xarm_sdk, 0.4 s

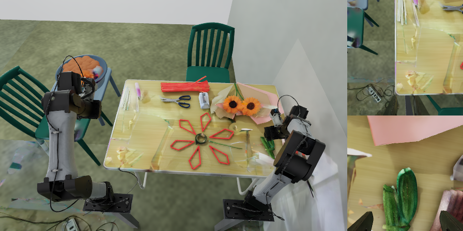R 357 -477 76, 37 -2 -93, 17 -98 9, 80. L 274 339 331, 48 -3 -87, -1 -100 2, 21. Camera -185 1 985, 57 3 -82, 5 -100 -1
right.set_servo_cartesian([356.8, -476.8, 76.0, 174.6, -20.9, 11.8])
right.set_gripper_position(735)
left.set_servo_cartesian([274.4, 339.4, 331.2, 178.5, -29.0, 0.2])
left.set_gripper_position(194)

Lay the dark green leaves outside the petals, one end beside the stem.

right.set_servo_cartesian([356.7, -477.2, 72.8, 175.0, -21.6, 8.4])
right.set_gripper_position(745)
left.set_servo_cartesian([274.3, 339.3, 331.3, 178.5, -29.1, 0.2])
left.set_gripper_position(202)
